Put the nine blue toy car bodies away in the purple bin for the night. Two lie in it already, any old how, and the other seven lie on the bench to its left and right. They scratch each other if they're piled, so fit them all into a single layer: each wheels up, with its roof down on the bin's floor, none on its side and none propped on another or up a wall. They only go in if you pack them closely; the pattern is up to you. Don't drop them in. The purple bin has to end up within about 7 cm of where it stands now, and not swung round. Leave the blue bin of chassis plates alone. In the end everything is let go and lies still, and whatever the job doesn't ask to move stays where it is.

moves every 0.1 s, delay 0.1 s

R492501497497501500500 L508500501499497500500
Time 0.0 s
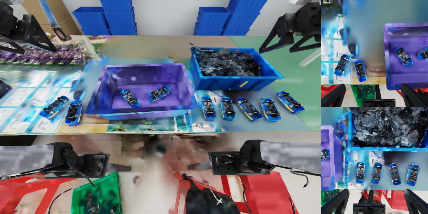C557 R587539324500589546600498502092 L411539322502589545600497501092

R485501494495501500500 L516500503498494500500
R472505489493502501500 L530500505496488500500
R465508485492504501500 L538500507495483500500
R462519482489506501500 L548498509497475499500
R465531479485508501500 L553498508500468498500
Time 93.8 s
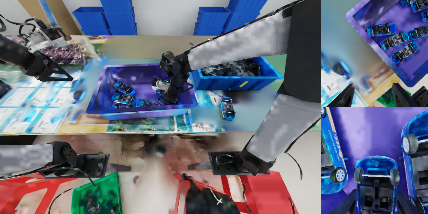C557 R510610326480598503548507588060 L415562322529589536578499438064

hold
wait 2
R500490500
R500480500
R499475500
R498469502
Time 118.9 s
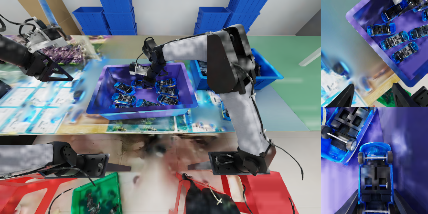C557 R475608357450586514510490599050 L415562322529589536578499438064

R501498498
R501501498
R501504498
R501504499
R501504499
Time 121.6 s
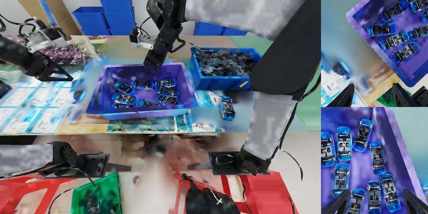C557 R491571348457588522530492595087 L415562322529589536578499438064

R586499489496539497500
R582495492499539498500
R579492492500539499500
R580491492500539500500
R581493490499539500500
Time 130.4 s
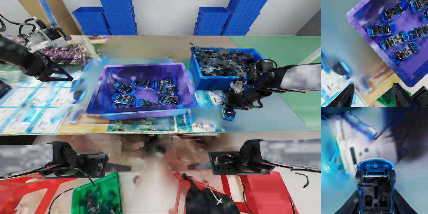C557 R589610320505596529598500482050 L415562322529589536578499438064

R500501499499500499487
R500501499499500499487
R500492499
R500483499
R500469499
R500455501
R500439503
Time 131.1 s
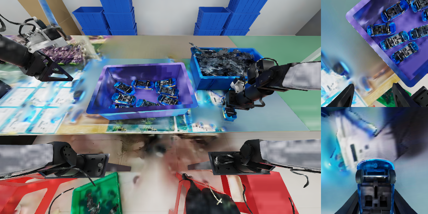C557 R589607320505596527598500481050 L415562322529589536578499438064

R498432500501499499490
R488427496498496500490
R479424493497493500490
R460431493496487500490
R448439492495483499490
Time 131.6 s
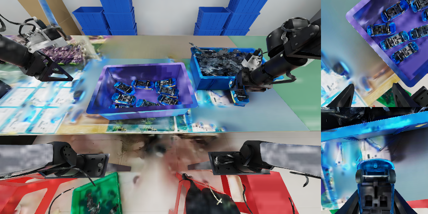C557 R585580326504594533599501487050 L415562322529589536578499438064

R436459493494479499490
R432474496493478498490
R430490499493477497490
R429495504496477497490
R429495508499476497490
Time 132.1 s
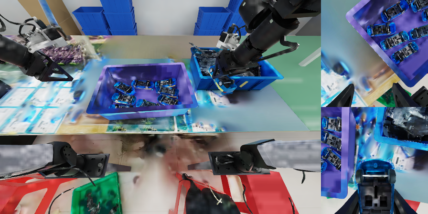C557 R555567327492595529598502522050 L415562322529589536578499438064

R429494512501476498490
R428493514502475498490
R426493515502474498490
R424493515502472499490
R423493514502470499490
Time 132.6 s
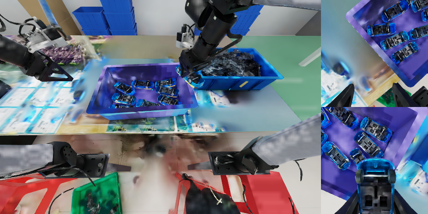C557 R524567332484596524585501553050 L415562322529589536578499438064

R425496511501470498490
R425498508500469498490
R431510504498470498490
R438520500497471498490
R453535496496475497490
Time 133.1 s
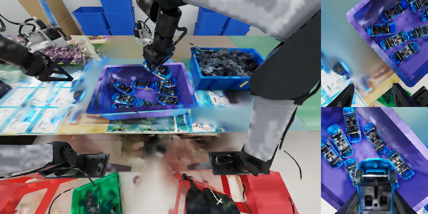C557 R492568341476595521562498578050 L415562322529589536578499438064

R463543495497479498490
R476545494497484499490
R480544498499488501490
R485539499500492502490
R486533500501494503490
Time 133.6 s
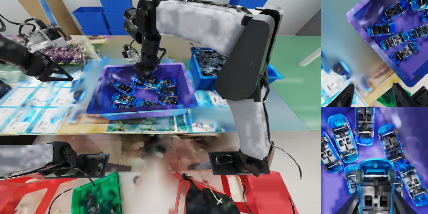C557 R482585340478597513547499588050 L415562322529589536578499438064

R487519501501495504490
R487506501502495504490
R488498500502495504490
R491499498501495503490
R492500497500496502490
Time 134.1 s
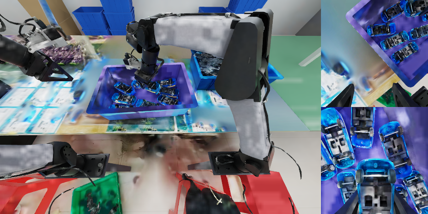C557 R480591341477596513546499589050 L415562322529589536578499438064

R493500496499496502490
R494500495499496501490
R494500495499496501490
R494500495499496501490
R494500495499496501490
R494500495499496501490
R494500496499496501490
R496500498499497501490
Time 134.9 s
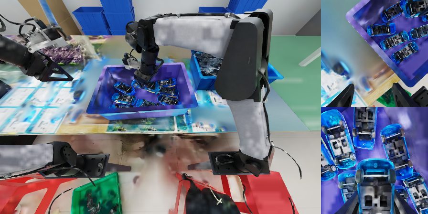C557 R479591340476596513544499590050 L415562322529589536578499438064

R498500500
hold
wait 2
R498505502501499500490
R496511503501497500490
R495519502501496500490
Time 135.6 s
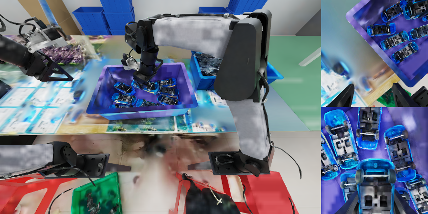C557 R478591339475596512542500591050 L415562322529589536578499438064

R495527502501495500490
R497532500500496500490
R498532499
R498526500
R498521501
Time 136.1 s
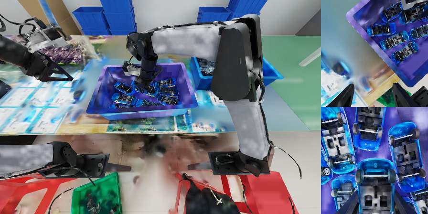C557 R478599340475596511538500593050 L415562322529589536578499438064

R498518501
R499518500
R500518499
R501516499
R501516498
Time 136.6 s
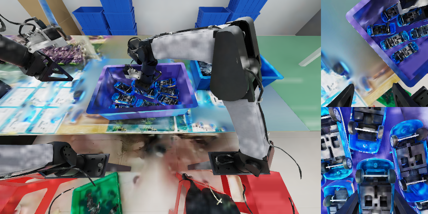C557 R477604340474596512537499593050 L415562322529589536578499438064

R502516498499500499490
R503517497
R503515497
R503513497
R502510498
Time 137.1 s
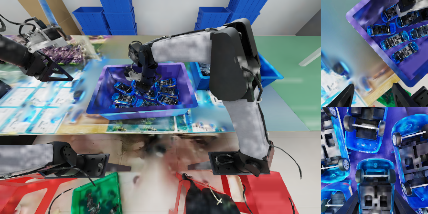C557 R477606340474596511537499593050 L415562322529589536578499438064

R502509498
R502508498
R501505499
hold
hold
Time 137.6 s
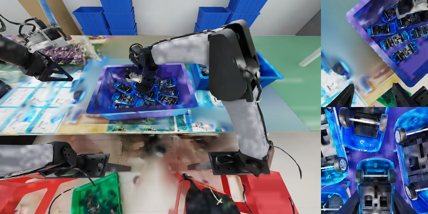C557 R478609339474596511537500593050 L415562322529589536578499438064

hold
R501504499
R501508499
R501508499
R501507499
R500506500500500499515
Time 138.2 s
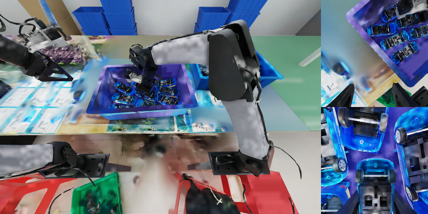C557 R478609339474596511537499593050 L415562322529589536578499438064

R500507499500500499515
R501506500500500499512
R501505499
R501503499
R501503499
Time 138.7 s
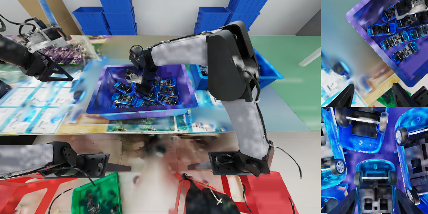C557 R477610340474596511537499593063 L415562322529589536578499438064

R502493499
R502484498
R502478498
R501472499
R500468500
R501466500
R502459499
R503453498
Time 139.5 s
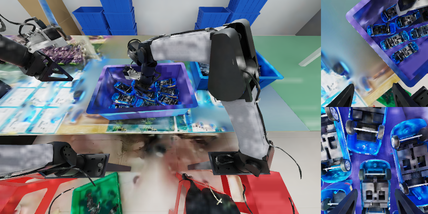C557 R477604340474596511537499593063 L415562322529589536578499438064

R503438497501500501500
R505429496503500503500
R511419491504500505500
R516409488505501507500
R530404480504501508500
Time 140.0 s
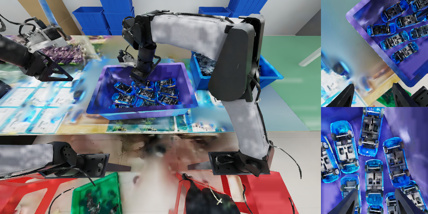C557 R476587341471595513537498593063 L415562322529589536578499438064

R541402474503502509500
R552422469501503508500
R556448468499503507500
R551474476499504505500
R537483486501503507500
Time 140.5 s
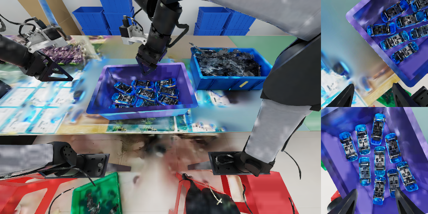C557 R489562330464592515538500592063 L415562322529589536578499438064

R518483496504502508500
R508480502505501508500
R503477505506501507500
R504478504505502506500
R506479503504502505500
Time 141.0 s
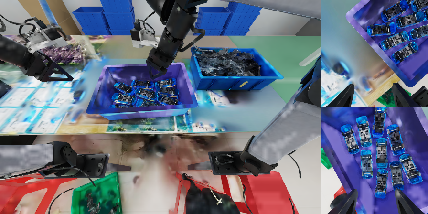C557 R495563327462592514539502592063 L415562322529589536578499438064

R506480502504502505500
R506480502504502504500
R507480502504502504500
R507479502504502504500
R507479502504502504500
R507479502504502504500
R507479502504502504500
R507479502504502504500
R506481502504502504500
R505486502503501503500
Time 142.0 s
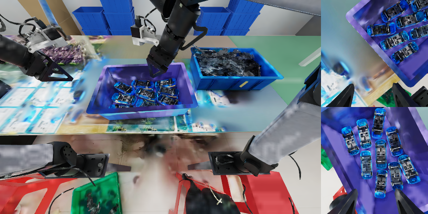C557 R495560328461590516540501592063 L415562322529589536578499438064

R502494501
hold
R500501502
hold
R500501501
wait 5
R501501504500505500460
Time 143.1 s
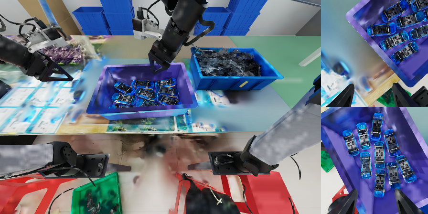C557 R496557328459589518540500592063 L415562322529589536578499438064

R502501506500509501460
R505501511500517501460
R508501515500524501476
R512499522502534501487
R514498526503541501500
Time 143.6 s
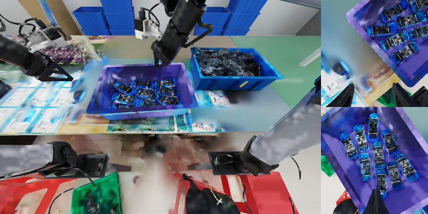C557 R496558329460589521551502586000 L415562322529589536578499438064

R517498529504546501500
R517498531505549501500
R519498531505551500500
R518499531505552500500
R515499531505552499500
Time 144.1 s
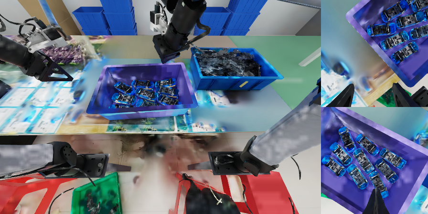C557 R503557339474588541586502550000 L415562322529589536578499438064

R515504530504552497500
R518509527503552496500
R522511524502552495500
R524512521505551497500
R525513518508550499500
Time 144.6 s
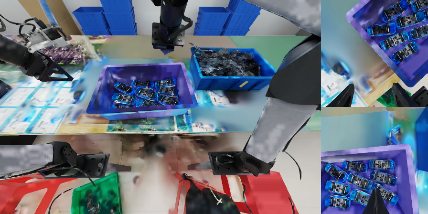C557 R505555351498585552600505494000 L415562322529589536578499438064

R527526516507548498500
R525534519507546497500
R523550518504539494500
R523560516501533492500
R524563511498525489500
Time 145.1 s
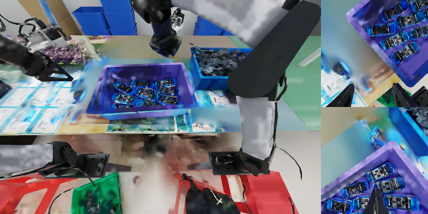C557 R509565358520583552585511448000 L415562322529589536578499438064

R523564509496519487500
R519564507495512487500
R515562505497508488500
R514553505499505490500
R511544506501504492500
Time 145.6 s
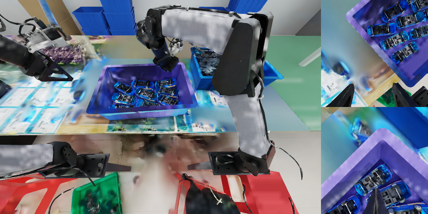C557 R514586359533585541576502435000 L415562322529589536578499438064

R509530507502504493500
R508519506503503493500
R509515504502503492500
R511515502501503491500
R512514500500503491500
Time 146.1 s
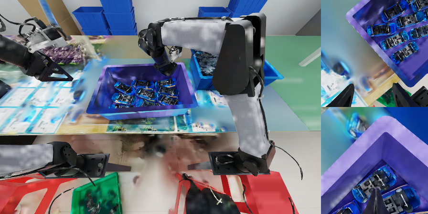C557 R513591361532585542575504434000 L415562322529589536578499438064

R512514500500503491500
R512515500500503490500
R512515500500503490500
R512515500500503490500
R512515500500503490500
R512514500500503490500
R511512499500502491500
R509506499500502493500
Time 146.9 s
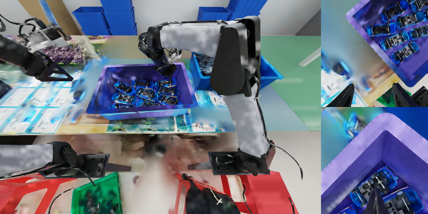C557 R514594361535584541574502433000 L415562322529589536578499438064

R508500498500501495500
R508500498500501495500
R508500498500501495500
R508500498500501495500
R508500498500501495500
R508500498500501495500
R508500498500501495500
R507501497499500495500
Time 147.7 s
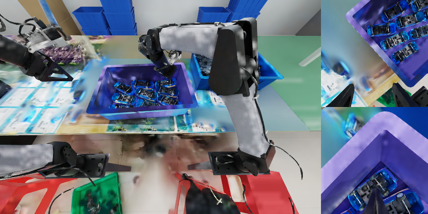C557 R515594361537583542574501432000 L415562322529589536578499438064

R505501497499500496500
R504502497
R502503498
R502503498
R502503498
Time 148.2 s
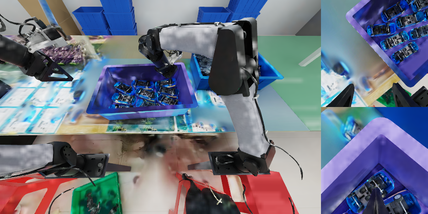C557 R516594361539582542573500432000 L415562322529589536578499438064

R502507498
R501511498
R501516498
R500518500
R499518501
R499516503
R499513504
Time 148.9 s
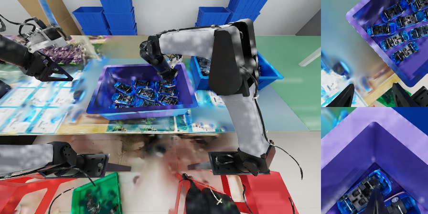C557 R517599360541582540573496432000 L415562322529589536578499438064

R501511504
R502509505
R503506505
R502503506503500503500
R501501505503499503500
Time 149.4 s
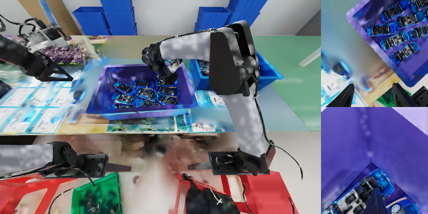C557 R519605359542582538573495432000 L415562322529589536578499438064

R500499505503499503500
R500500504502499504500
R499500503501499504500
R498500503500499504500
R498500502499499504500
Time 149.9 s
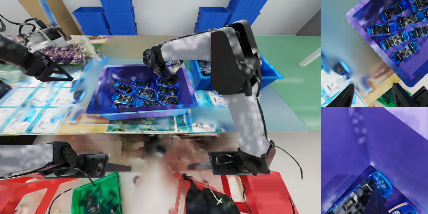C557 R521605360543580541572496431000 L415562322529589536578499438064

R498499502499499504500
R497500502499498504500
R497500502499498504500
R496499501499498504500
R496499501499498504500
R496499501499498504500
R496499501499498504500
R496499501499498504500
R496499501499498504500
R496499501499499504500
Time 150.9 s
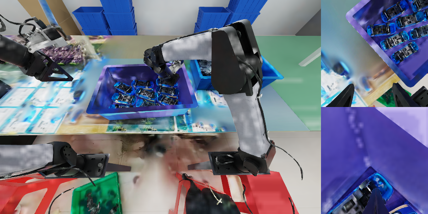C557 R521605360543580541573496431000 L415562322529589536578499438064

R496499500499499503500
R495499500499499503500
R496499499499499503500
R495499499499500503500
R495499499500500503500
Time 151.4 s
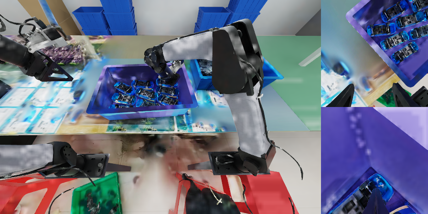C557 R521605360542581541573496432000 L415562322529589536578499438064

R496499499500500503500
R496499499500500503500
R495499499499500503500
R496499499499500503500
R496499499499500503500
R496499499499500503500
R495499499499500503500
R496498499499500503500
R496498499
R496498499
R496497499
R496496499
R496496500
R496495500
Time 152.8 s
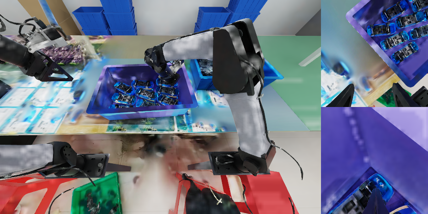C557 R521605360542581541573497432000 L415562322529589536578499438064

R496495500
R496494500
R496493500
R496493500
R496492500
R496492500
R496492499
R496491499
R496491499
R496491499
R496491499
R496491499
R496491500
